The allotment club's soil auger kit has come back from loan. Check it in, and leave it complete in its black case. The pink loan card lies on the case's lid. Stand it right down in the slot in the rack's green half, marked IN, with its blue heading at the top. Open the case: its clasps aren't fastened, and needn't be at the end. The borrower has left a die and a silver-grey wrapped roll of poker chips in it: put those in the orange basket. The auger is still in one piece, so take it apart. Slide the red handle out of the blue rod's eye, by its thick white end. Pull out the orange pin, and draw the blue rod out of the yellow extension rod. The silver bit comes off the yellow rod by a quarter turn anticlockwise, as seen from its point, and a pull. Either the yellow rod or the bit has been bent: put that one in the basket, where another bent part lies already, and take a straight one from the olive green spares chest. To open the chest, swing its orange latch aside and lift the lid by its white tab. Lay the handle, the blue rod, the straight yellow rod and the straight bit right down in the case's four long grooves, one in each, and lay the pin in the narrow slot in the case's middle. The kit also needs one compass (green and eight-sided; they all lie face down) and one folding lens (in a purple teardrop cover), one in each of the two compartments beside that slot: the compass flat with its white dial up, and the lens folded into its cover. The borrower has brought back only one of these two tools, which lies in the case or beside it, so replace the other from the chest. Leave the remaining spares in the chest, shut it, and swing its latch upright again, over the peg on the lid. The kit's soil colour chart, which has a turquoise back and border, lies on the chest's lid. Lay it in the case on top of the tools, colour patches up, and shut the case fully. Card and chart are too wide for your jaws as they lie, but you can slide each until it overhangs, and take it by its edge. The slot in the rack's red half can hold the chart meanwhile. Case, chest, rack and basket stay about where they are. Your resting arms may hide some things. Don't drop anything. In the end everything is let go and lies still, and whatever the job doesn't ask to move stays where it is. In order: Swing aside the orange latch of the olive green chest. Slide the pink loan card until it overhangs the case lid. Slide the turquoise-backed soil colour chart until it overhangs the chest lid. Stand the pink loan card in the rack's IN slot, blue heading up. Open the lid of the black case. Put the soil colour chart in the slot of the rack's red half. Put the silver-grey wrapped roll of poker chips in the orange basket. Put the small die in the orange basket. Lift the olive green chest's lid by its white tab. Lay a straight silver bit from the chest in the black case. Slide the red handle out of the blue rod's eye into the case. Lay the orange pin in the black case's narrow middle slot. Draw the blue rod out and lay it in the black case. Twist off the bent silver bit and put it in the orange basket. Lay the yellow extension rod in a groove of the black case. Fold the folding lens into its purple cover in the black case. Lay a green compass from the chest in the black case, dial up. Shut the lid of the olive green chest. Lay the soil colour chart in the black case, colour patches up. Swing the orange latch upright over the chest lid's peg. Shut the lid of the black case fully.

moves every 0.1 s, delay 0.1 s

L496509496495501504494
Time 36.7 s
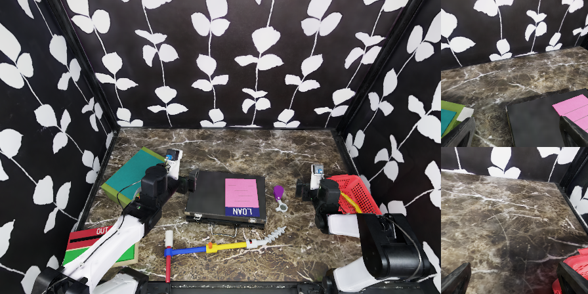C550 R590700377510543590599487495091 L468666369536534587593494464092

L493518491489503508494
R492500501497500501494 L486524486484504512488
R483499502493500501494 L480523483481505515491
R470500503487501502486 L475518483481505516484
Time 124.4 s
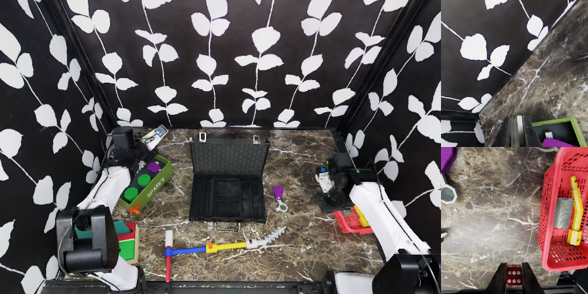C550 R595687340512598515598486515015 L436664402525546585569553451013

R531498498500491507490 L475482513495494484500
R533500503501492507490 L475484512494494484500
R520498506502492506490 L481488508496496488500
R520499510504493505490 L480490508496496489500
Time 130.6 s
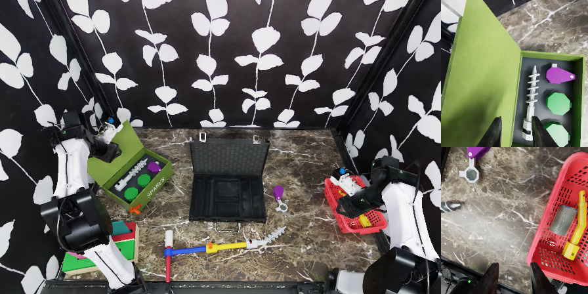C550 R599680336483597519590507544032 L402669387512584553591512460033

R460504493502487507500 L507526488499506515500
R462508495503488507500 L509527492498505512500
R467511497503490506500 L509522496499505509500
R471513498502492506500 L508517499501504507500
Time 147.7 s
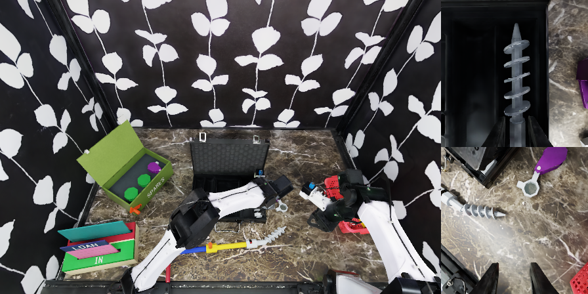C550 R575689331467593517574514566032 L536713361501590544600500497024

L498504498
L498505498
L498505498
L498499498
L497494499
L496485498
L495476497499500502500
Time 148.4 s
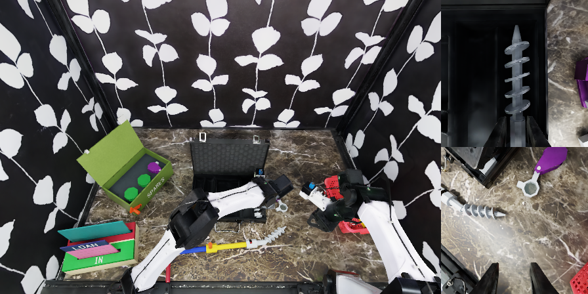C550 R575689331467593517574514566032 L535713360500590544600501497023

L489465494500500500500
L481458492502499500500
L482468492
R493501501502497501500 L472484489503498500500
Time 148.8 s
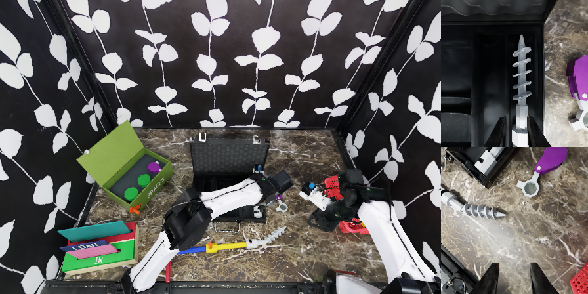C550 R575689331467593517574514566032 L533702359502589545600499497023

R485502501503495503500 L464502487504497501500
R482502502504494503500 L460511485504497501500
R476502501505493505505 L466504488506497498506
R471501502506492506505 L471498491507497496506
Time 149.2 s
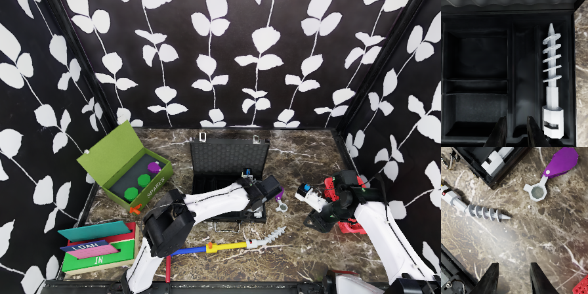C550 R571690331465592517569513571034 L519702352499589546600502498025

R466502501507491507500 L468498490507497497500
R472500502506493506500 L476499494505497498500
R470500503506493506500 L474501493505497498500
R467501503507491507500 L470503492505496498500
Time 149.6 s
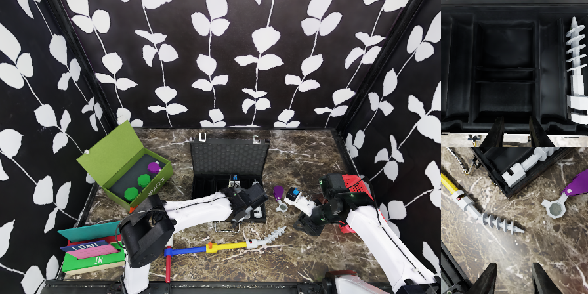C550 R562692330460590516560512579037 L509701348500586551600501499028

R460503501507488508500 L461505488505496499500
R470501501506492507500 L472502494505496499500
R469499502506492507500 L473501495505496499506
R467500502506491507500 L470502494505496499506
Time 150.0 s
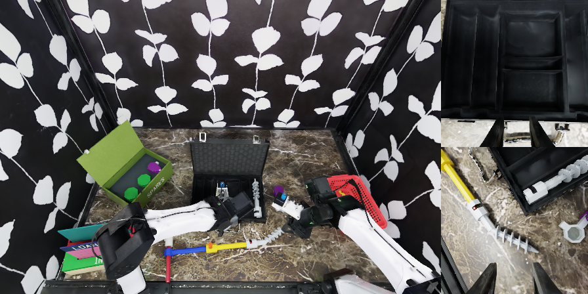C550 R552694329454588515550511586037 L499701344500584554600500500031

R460503499506487507500 L460506488505496500500
R469502501505491506500 L468503492504496500500
R469503501505491507500 L470503493504496500500
R466502501506490507500 L469504492504496500500
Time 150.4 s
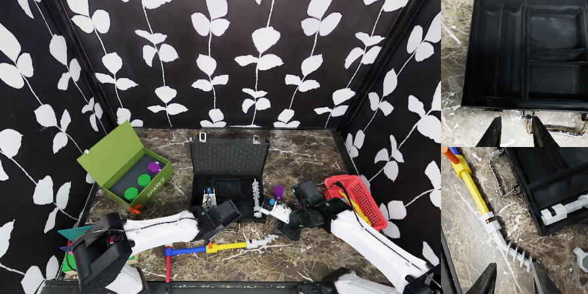C550 R543695327450586512538509592037 L489702339499583556600500502034

R459504498506487508500 L459507487504496502500
R467502500504490507500 L467505490503497502500
R469502500504490507505 L468504491504497502506
R467502498504489506505 L465505490503497502506
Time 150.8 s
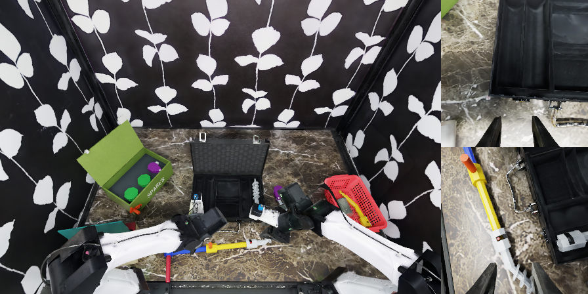C550 R533698325445583508526508596038 L478702335498581559600500504035

R462505493504486506500 L457508485503497503500
R469503495503489506500 L465506489502497503500
R468502497504489506500 L465506488502498504500
R464503496504487506500 L461508486501498505500
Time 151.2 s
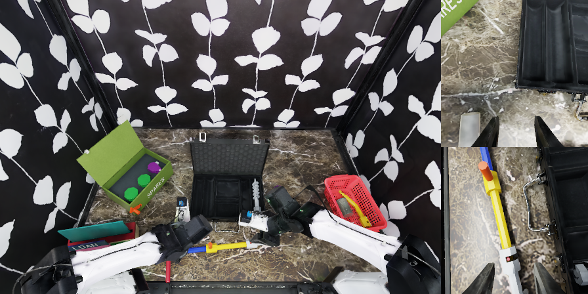C550 R523701322442582502513507599041 L467702331498578563600497506039

R460504494504485506500 L457509483501498506500
R458501497505485508500 L462508485501498506500
R460495502507487509500 L471508488500498506500
R462492504507488510500 L476509491499498506500
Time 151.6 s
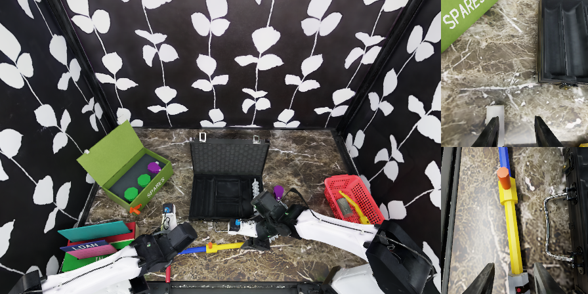C550 R515706318443582494499508600041 L458702327498575566600496507039

R467492504506490509500 L479509492498498506500
R474492504505492508500 L483508494498499506500
R478492503505493507500 L488507496498499505500
R480492503504494506500 L491507497498499505500
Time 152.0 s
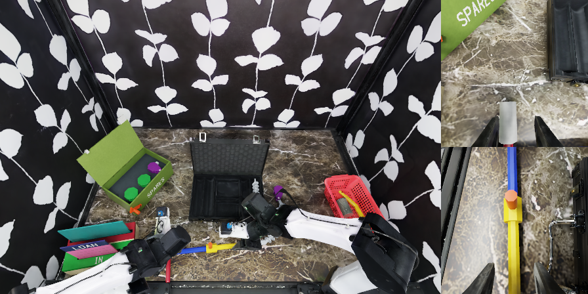C550 R508707318440580491490504599041 L454703325498574567600496508039

R480493503504494506500 L493506498498499504500
R480493503503495506500 L493507499498499504500
R481494503503495506500 L494507499498499504500
R482493503503495505500 L495506499498499503500
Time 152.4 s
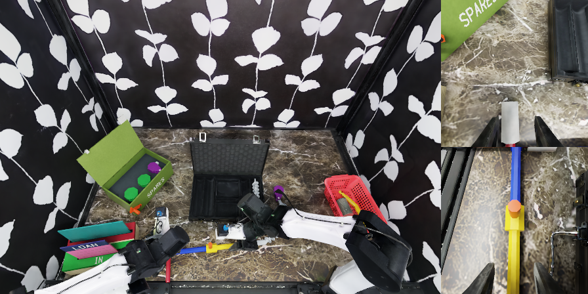C550 R504707317439579490486502599041 L453703325496575567600497509039

R486493503502496504500 L498503499
R489493503501498504500
R492493503501498503500
R493494503501499503500
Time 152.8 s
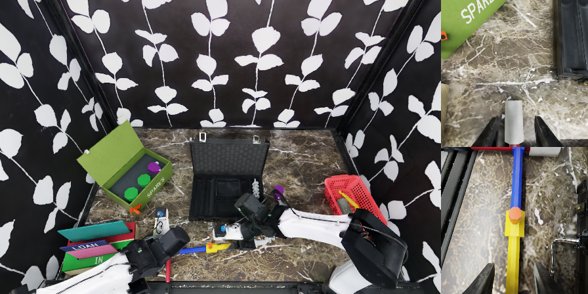C550 R503707317439579489484502599041 L452704325495575566600499509039

R493494503501499503500
R493494503501499503500
R493494503501499503500
R493494502501499503500
R494496502501499503500
R496498501
R498499500
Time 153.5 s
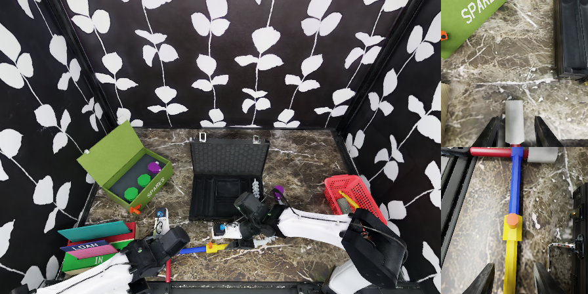C550 R501706318437577489484500599041 L452704325495575566600499509039

hold
hold
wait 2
R496501501500499505500 L501506501501499498508
R491503501500499510500 L502512502502498497508
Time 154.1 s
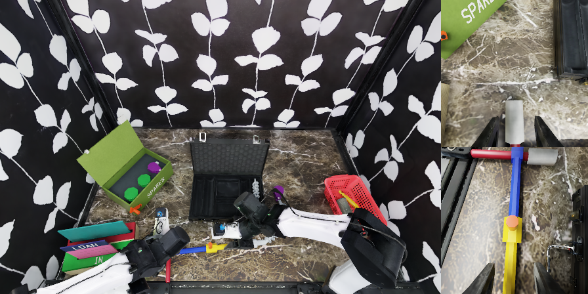C550 R500706318436576489483500599041 L452704325495575566600499509043

R493512500500500510500 L502520502502499497505
R498522498498500507500 L503521503502499497500
R501522499498501504500 L505515504502500497500
R501518501499501503500 L506510505503500496500
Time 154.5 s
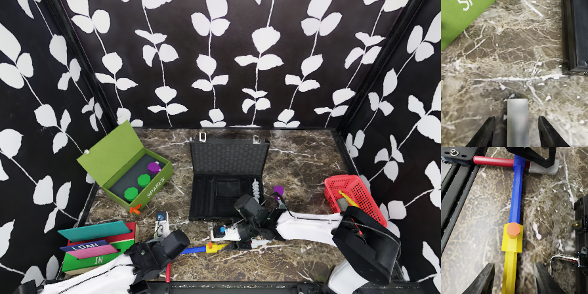C550 R498709317431571488480498598041 L451710324493576565600500510047

R502514502 L506507505503500496500
R504513502 L504507504502500497500
R506513501499503499500 L504505503
R507513500498503498500 L503506502
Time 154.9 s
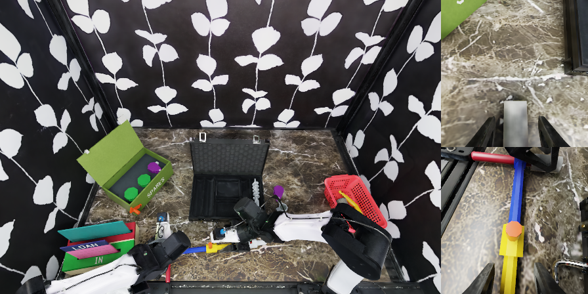C550 R497713317429569488480496598041 L452713325494575566599499511047

R508514500497503498500 L502507501
R508515500497503497500 L501507500
R510514498497503496500 L500505500500500500500
R510511498497503496500 L500503499
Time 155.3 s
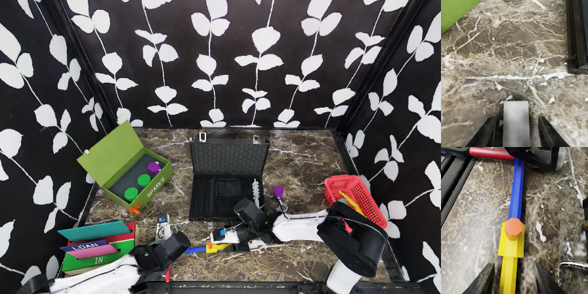C550 R497715317429569488480497598041 L452715325494575566599499511047

R510509498497503497500 L500502500
R509509498497503497500
R509509499497503497500
R509508499497503497500
R509508499497503497500
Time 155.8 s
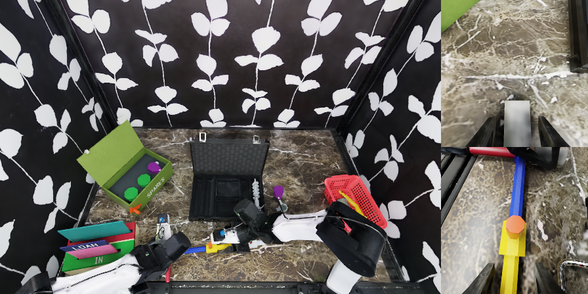C550 R498715317429570487480498598041 L452715325493576565599500511047

R508507500498502497500
R505505501499502498460 L501501500500500500460
R503503501499501499460 L501500500500500500460
R502503500499501499480 L501500500500500500471
